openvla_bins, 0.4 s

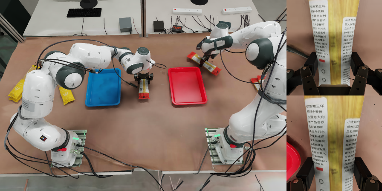R 503 -270 1273, 2 45 89, 70 -64 30, 63. L 4 -102 1209, 1 43 90, 100 -2 0, 63. Camera 1073, -2 -44 -90

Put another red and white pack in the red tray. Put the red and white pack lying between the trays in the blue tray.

74 182 92 130 159 191 71 40 130 118 128 128 125 69
